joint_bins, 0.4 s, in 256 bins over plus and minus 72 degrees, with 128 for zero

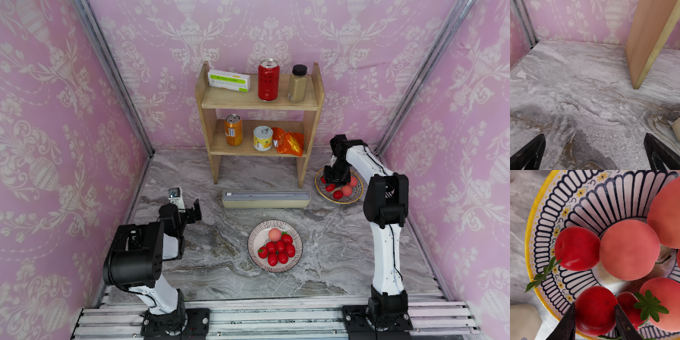R joints 5 136 119 -68 -2 14, 481 -264 58, 9 3 -100, -17 -98 -5, 34. L joints 6 94 20 53 4 -2, 385 333 81, 93 3 -36, 5 -100 5, 94. Camera -135 73 885, 65 -1 -76, -2 -100 0

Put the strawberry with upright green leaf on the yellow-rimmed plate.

128 129 126 131 128 128 79 128 128 128 128 128 128 255
